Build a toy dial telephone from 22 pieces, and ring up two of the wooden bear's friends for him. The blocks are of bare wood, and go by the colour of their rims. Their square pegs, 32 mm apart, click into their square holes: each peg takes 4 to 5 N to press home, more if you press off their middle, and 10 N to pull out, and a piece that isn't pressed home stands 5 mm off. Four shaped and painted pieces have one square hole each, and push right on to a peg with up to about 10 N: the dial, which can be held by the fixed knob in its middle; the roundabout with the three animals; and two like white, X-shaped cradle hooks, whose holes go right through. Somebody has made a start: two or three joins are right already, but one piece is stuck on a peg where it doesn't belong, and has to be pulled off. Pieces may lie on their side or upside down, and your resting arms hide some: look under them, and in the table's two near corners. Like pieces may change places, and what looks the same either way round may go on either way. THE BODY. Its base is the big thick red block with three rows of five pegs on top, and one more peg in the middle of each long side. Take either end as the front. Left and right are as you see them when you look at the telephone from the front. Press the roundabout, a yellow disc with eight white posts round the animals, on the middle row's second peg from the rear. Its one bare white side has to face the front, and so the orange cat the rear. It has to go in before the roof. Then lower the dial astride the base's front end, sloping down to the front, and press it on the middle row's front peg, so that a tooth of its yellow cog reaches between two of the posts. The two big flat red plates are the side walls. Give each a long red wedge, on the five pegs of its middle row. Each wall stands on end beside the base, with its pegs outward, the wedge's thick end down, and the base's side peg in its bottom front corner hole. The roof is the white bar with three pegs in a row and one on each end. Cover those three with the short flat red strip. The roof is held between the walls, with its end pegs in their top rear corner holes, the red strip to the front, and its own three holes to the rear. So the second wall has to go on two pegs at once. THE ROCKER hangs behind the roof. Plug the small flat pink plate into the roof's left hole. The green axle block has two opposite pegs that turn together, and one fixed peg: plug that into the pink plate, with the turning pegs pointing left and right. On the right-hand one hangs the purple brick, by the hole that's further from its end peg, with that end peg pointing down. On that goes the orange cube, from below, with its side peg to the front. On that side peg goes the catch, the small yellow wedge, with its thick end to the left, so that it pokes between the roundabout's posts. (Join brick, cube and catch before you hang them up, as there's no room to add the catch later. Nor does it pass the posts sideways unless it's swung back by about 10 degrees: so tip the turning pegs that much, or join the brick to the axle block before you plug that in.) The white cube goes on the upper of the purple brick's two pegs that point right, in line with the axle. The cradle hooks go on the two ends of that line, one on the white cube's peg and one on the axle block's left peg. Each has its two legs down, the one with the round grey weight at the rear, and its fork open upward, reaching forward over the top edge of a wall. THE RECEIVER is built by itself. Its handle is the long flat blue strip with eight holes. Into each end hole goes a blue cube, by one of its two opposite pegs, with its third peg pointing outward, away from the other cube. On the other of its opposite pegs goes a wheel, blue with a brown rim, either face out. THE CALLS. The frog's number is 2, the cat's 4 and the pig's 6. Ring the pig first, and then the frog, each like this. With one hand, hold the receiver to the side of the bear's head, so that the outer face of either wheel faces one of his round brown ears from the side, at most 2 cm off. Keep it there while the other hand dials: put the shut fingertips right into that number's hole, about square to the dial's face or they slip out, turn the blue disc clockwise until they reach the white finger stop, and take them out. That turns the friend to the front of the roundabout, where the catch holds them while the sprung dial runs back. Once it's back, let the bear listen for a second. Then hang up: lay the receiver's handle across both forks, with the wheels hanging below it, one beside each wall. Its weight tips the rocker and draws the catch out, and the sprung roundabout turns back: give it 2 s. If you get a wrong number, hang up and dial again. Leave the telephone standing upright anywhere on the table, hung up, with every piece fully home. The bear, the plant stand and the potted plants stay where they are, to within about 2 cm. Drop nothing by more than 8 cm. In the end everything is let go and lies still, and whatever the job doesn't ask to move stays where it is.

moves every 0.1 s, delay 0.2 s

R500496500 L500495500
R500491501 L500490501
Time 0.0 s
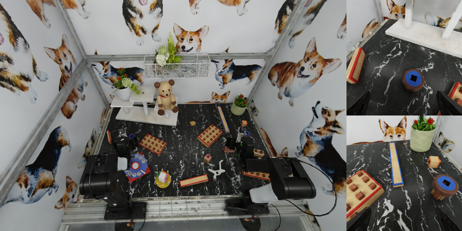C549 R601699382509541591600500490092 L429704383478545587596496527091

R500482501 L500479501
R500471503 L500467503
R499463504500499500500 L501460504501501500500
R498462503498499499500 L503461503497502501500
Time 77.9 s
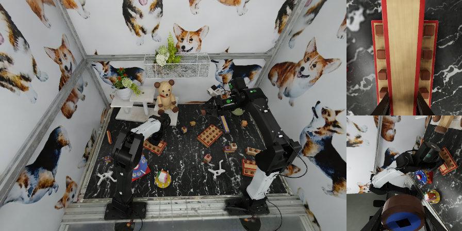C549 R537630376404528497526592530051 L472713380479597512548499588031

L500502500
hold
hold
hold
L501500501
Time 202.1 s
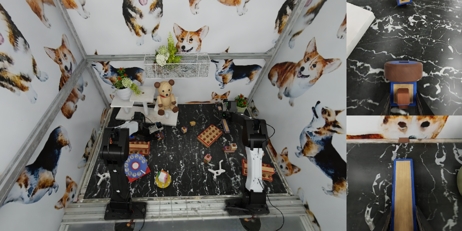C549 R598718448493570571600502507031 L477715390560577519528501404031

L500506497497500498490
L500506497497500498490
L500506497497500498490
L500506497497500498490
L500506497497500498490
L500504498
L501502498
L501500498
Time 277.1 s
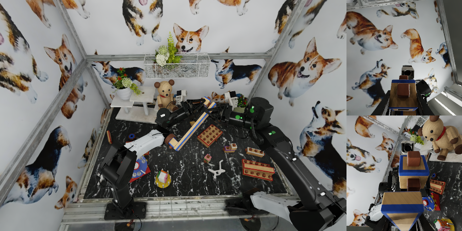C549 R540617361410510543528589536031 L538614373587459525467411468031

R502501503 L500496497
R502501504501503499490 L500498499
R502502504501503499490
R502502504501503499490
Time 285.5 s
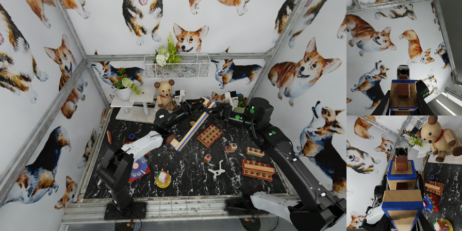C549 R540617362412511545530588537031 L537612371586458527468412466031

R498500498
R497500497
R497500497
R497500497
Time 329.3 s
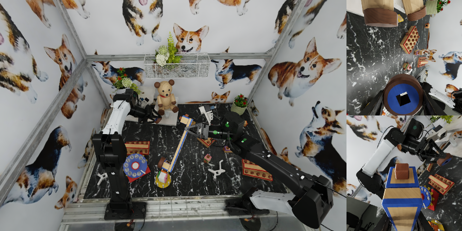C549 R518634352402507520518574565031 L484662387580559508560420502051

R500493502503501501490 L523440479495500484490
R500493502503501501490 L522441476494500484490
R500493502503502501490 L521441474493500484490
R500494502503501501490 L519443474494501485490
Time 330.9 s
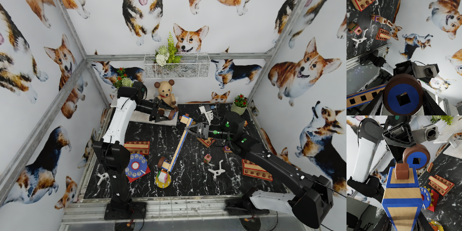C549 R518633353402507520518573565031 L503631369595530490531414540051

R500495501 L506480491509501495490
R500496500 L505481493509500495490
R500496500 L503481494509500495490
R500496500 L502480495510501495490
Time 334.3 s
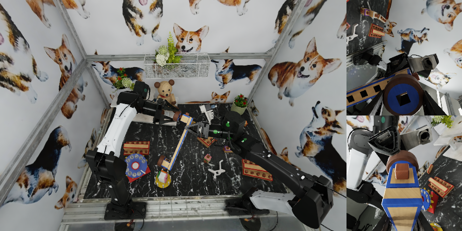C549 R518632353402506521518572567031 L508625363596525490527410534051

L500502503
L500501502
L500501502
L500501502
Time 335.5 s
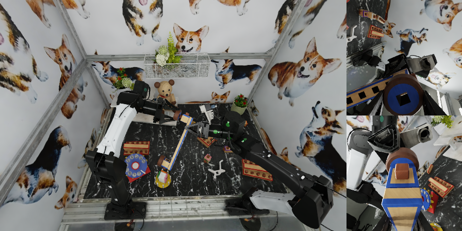C549 R518632353402506521518572567031 L508625363597524491526409533051

hold
L502501498
L504501496500502500490
L505500496
L506498495
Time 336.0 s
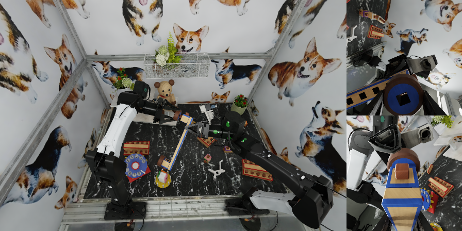C549 R518632353402506521518572567031 L508625364597524491526410534051

L507498494501503500490
L507498494501503500490
L506499494
L506499494
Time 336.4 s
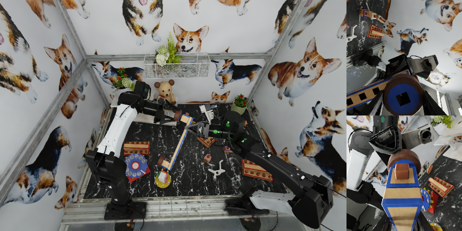C549 R518632353402506521518572567031 L509626363597524491526410534051

L506498494
L506499494
L506498493
L506499494
L506499494
L506499494
L506499494
L506498494
R499503501499501499490 L505496493500502499490
R499506502 L505494492499502498490
R500509503497501498490 L505493491499502498490
R500511503496501498490 L505492490500503497490
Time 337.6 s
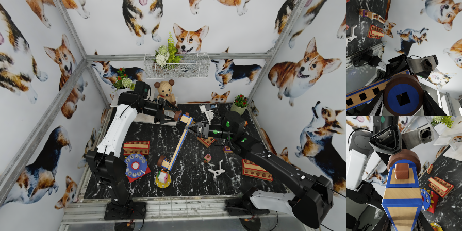C549 R518632353402506521518572567031 L509626364597524491526409533051

R500513504496502497490 L505491489500503497490
R500514504495502497490 L503491490500503497490
R500516505494502496490 L500490491500502496490
R500517506494503496490 L500489490500503496490
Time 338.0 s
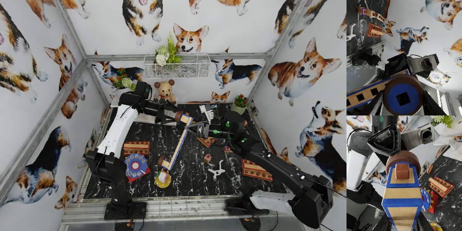C549 R518632353402506521518572567031 L510625363597524490526409533051

R500518506494503496490 L501489490500503496490
R501519506494503496490 L501488490500503496490
R500514505496502497490 L501490491500503497490
R499509503497502498490 L502493492499502498490
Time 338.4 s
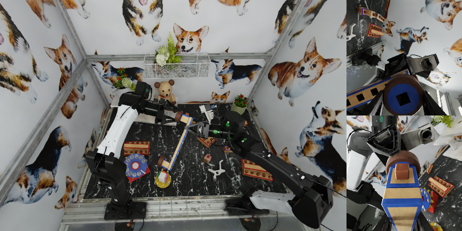C549 R518632353402506521518572566031 L510625363597524490526409533051

R499504502499501499490 L501496494
R499500500501500500490 L501499496499501500490
L500499497500500500490
R500500500 L498499500
hold
L498499499
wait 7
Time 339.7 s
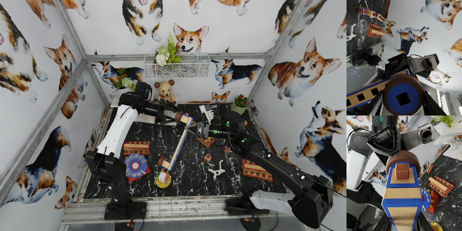C549 R518632353402506520518572566031 L510626362597524490526409533051

hold
hold
hold
hold
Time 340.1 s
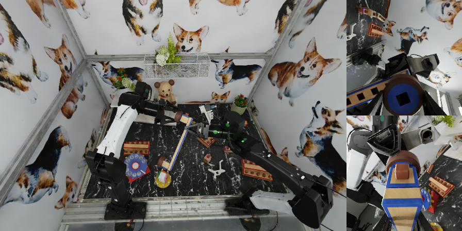C549 R518632353402506520518572567031 L509625362596524490526410534051

hold
R499501499500499500490 L504501498500499500490
R498501496 L508502496
R497501497 L509502493499500500490
R496501497 L510501490499501500490
R496501498 L512500487498503499490
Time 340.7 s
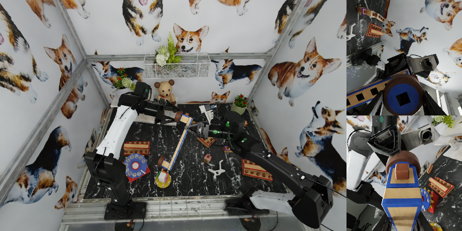C549 R518632353402506520518572567031 L510625362597523490525409534051

R495501498 L513499484498505499490
R494501499 L514499482497506499490
R494502499 L515498479497507498490
R493501500 L516497476496509497490
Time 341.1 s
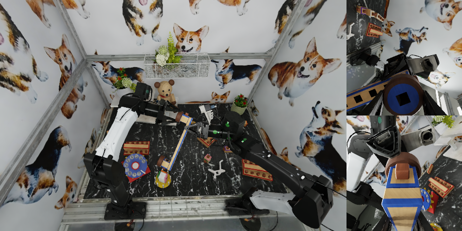C549 R518632353402506521518572567031 L510625362597523491525409534051

R492501500 L518496473495510497490
R492501500 L518496473495510497490
R492501500 L517496473495510497490
R492501500 L517496473495510497490
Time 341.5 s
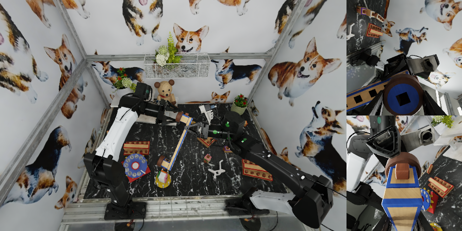C549 R518632353402506521519572567031 L511626362597523491525409534051

R492501500 L517496473495510497490
R494501499 L514497479496507498490
R495500498 L510499485498505499490
R497500497 L507500490499503500490
R498500496 L504500495500500501490
R500500496 L500501501501498501490
R501500495500497500490 L496502507502496502490
R501500495 L496502506502496502490
R501500494 L497502506502496502490
R500500494 L499502504502497502490
R500500494 L499502504502497502490
R500500496500498500490 L500502501501498502490
R500500498 L502501497501499501490
R500500498 L502501497
R500500497
R500500497
R500500497
R500500497
R500500498
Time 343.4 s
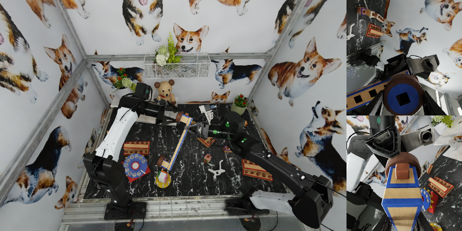C549 R518632353402506521519572567031 L511626362597523491525409534051

hold
hold
hold
hold
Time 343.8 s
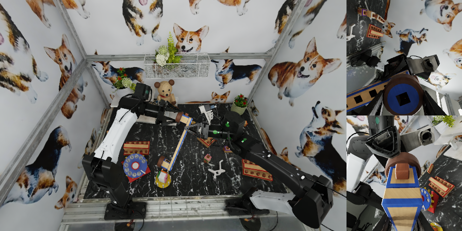C549 R518632352402506520518572567031 L510626361597524492525409534051

hold
hold
hold
L500501501500500500518
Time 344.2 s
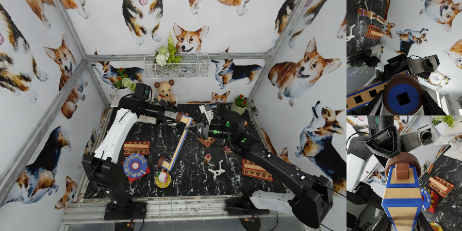C549 R518632352402506520518572567031 L511626361597524492525409534051

L500501501500500500518
L500500501500500500516
hold
L498500502
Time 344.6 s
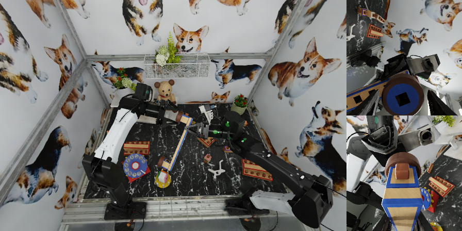C549 R518632353402506519518572567031 L511626361597524492525409534067

L498500502
L498500502
L498500502
L496500502
L493499503
L489498502
L486496502
R503503507496504499490 L480494504
R506507516493506498490 L478496505
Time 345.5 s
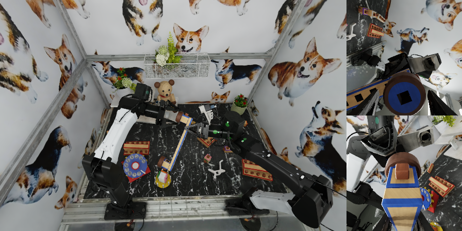C549 R518632353402506519518572567031 L510625360597525492526409534067

R513514531485512497490 L480496505
R519523544478516495490 L484495502496502500500
R524531551473520495490 L493490499496502499500
R528534551470521495490 L499487497496501499500
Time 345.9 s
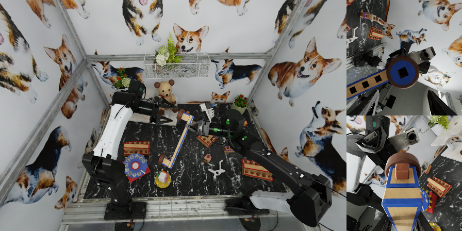C549 R520633357403508524521575563031 L504622362597525494526409531067

R532536548469522496490 L501490497496501499500
R535535546469522497490 L502493500496501499500
R537536543469523498490 L501499503495500499500
R539537540468523499490 L501504505494500499500
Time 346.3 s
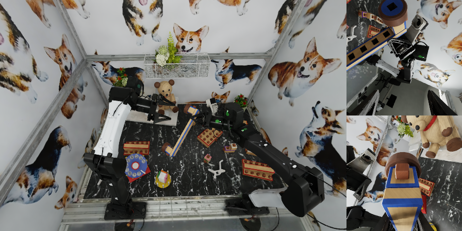C549 R528640372409518538534585541031 L503618361597525493526408530067

R542538536468524499490 L501505505494500499500
R544538534469524500490 L501505505495500499500
R547538530470524501490 L501505505496500499500
R548539526470524501490 L501505505496501499500
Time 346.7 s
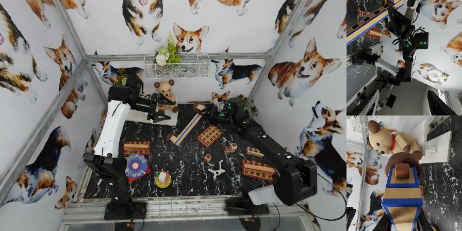C549 R540648386420531551541591508031 L503616361597525494526408530067

R550539522470525502490 L501504504497501499500
R550539519470525503490 L501503503497501499500
R551539515470525503490 L501503504497501499500
R552539512470525504490 L501503504497501499500
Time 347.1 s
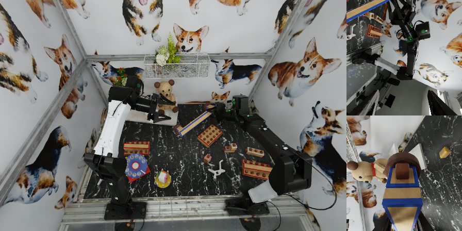C549 R555657396433545559538589476031 L503617361597525494526409532067

R553539508471526504490 L501503504
R553540504471526505490 L501503504
R553540499471526505490 L501503504
R553539496471527506490 L501502504
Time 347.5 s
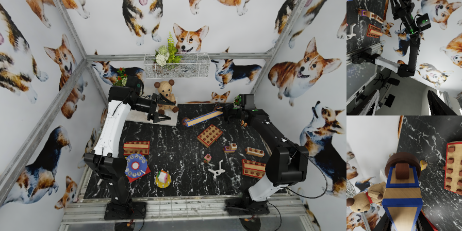C549 R574667402449559562524580444031 L503617361597525493526409533067

R553538492471527506490 L500501503
R552538489471527506490 L500501502
R551538485471527507490 L500501502
R550538480471527507490 L500501502
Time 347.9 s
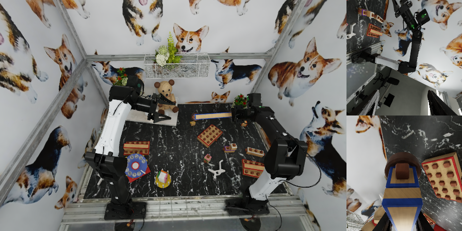C549 R591675404462570560503565424031 L503617361597525493526409533067

R549538475471528508490 L500501502
R548536472471528508490 L500501503
R547535469471528508490 L500501503
R545534466471528508490 L501502502
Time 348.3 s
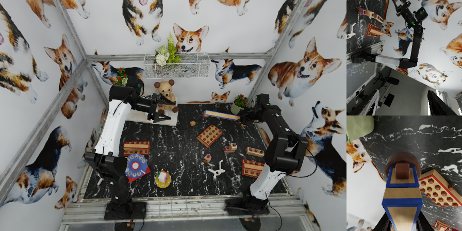C549 R608683402472580553478548415031 L503617361597525493526409533067

R541534463472527509490 L500501502
R537532461472526509490
R530530461474523509490 L500501502
R524528462476521508490
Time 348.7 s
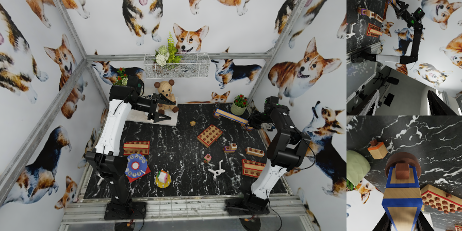C549 R624690396480588543453530417031 L503617361597525492526409534067

R515531465479517508490
R509534469481513507490 L500501502
R502536475485509506490 L500501502
R496537478487505505490 L500501502
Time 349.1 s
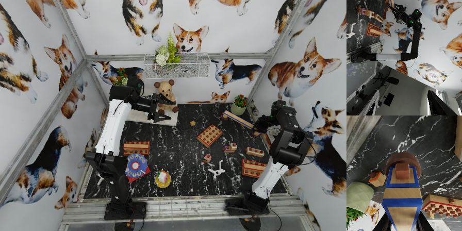C549 R634696390483593534436516425031 L503617361597525492526409534067

R493534479489503505490
R493531480489503505490
R493525480490503504490
R493521480490502504490
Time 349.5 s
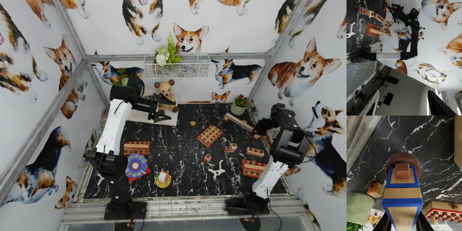C549 R635701389484594531433513427031 L503617362597524492525410534067

R492519479490502505490
R492517480490502505490
R492517479490502505490
R492517479489502505490
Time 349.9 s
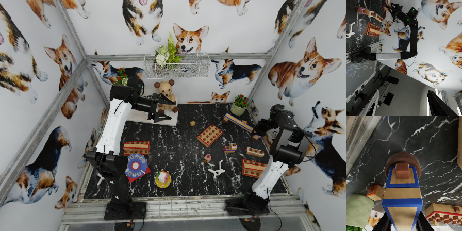C549 R636703389484594531433513427031 L503617362597524492525409534067

R492517479489502505490
R492517479489502505490
R492517479489502505490
R492517479489502505490
R492516480490502504490
R493512483492501504490
R496506489495501502490
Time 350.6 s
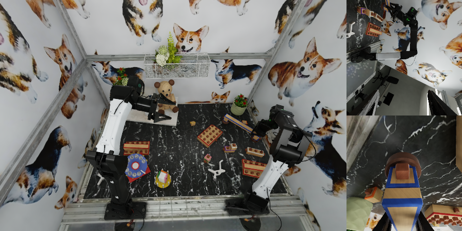C549 R635705388483594529432510427031 L503617362597524492525409534067

R498502494
R498501495
R498501495
R498501495
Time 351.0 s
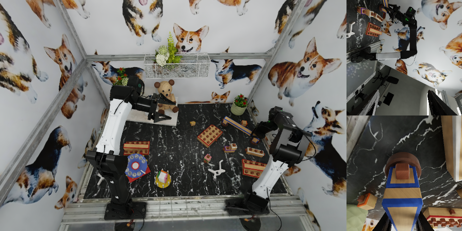C549 R634706385482595525432506427031 L503617362597524492525409534067

R498501495
R498501495
R499500496
R499499498
R500499498
hold
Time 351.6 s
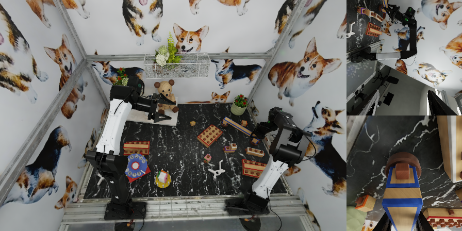C549 R634707385481595524431505427031 L503617362597524492525409534067

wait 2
R500501499
R500506499499500501490
R499509500
R499508500
R500507501
R500504502
R501503502
R501502502
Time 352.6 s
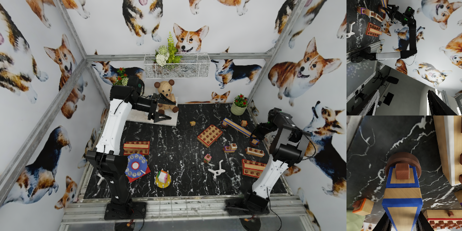C549 R634708384481596522431503427031 L503617362597524492525409534067

R500502502
R500502502
R500502502
R500502502
R500502502
R500502502
R500502502
R500502501
hold
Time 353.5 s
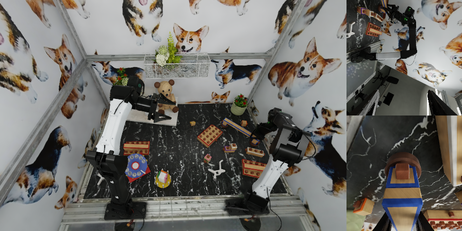C549 R634709384481595523431503427031 L503617362597524492525409534067

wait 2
R499501500500500500518
R499501500500500500518
R499500500500500500516
hold
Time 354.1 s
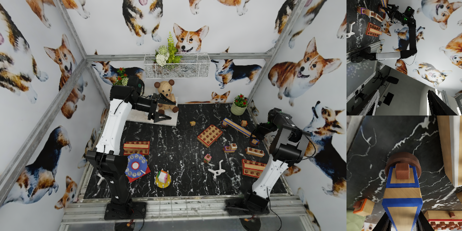C549 R634709384481595523431504428040 L503617362597524492525409534067

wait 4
R501494497
R503487496
R501476494499499500500
R500464493500498500500
R482459492501492499500
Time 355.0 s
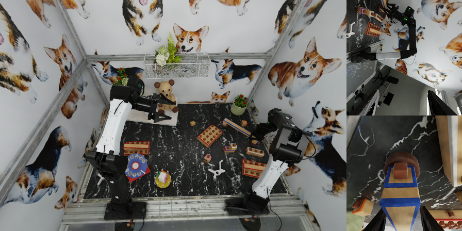C549 R633709384480595522431502428048 L503617362597524492525409534067

R464459488502487498500
R446461482502483498500
R434467478501479498500
R434475471500478498500
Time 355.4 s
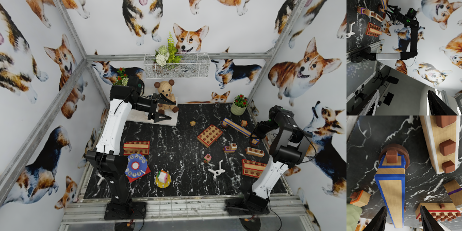C549 R629701382479596521435502424048 L503617362597524492525409534067

R438481468500479498500
R442486462500479498500
R444489460501478498500
R449494457502478498500
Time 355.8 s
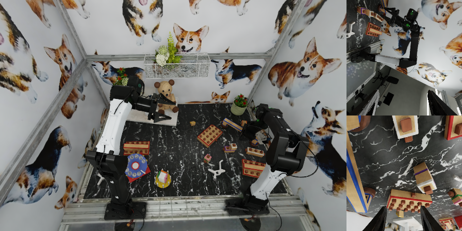C549 R607695374475596515453501412048 L503617362597524492525409534067

R452499454502477498500
R457505453502477498500
R461509453504477498500
R467514453504477498500
